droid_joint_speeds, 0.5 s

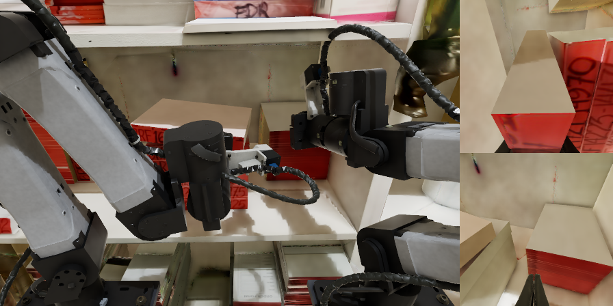R joints 23 36 17 5 9 2, 278 -137 204, 94 24 -25, 25 -97 0, 3. L joints -77 80 14 71 -79 99, 212 37 201, 100 3 2, 2 8 -100, 33. Camera -244 3 424, 87 0 -49, 0 -100 -1

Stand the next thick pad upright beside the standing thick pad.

[0.00, 0.00, 0.00, 0.00, 0.00, 0.00, 0.96, 0.00, -0.03, 0.00, -0.06, 0.00, -0.02, 1.00]
